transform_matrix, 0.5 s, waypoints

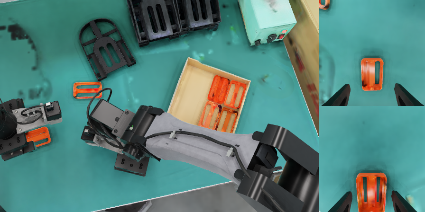R 233 61 21, 6 15 -99, 91 -43 -1, 62. L 316 282 52, 1 -17 -99, -99 -13 2, 70. Camera 81 31 822, 30 -6 -95, -21 -98 0
right matrix: 0.422 0.905 0.056 0.233 0.893 -0.425 0.149 0.061 0.159 -0.013 -0.987 0.021; gripper: 0.062
left matrix: 0.131 -0.991 0.006 0.316 -0.977 -0.130 -0.170 0.282 0.170 0.016 -0.985 0.052; gripper: 0.070

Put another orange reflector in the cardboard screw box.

right matrix: 0.418 0.906 0.063 0.233 0.893 -0.423 0.152 0.060 0.165 -0.007 -0.986 0.025; gripper: 0.031
left matrix: 0.128 -0.992 0.011 0.316 -0.978 -0.128 -0.165 0.282 0.165 0.010 -0.986 0.052
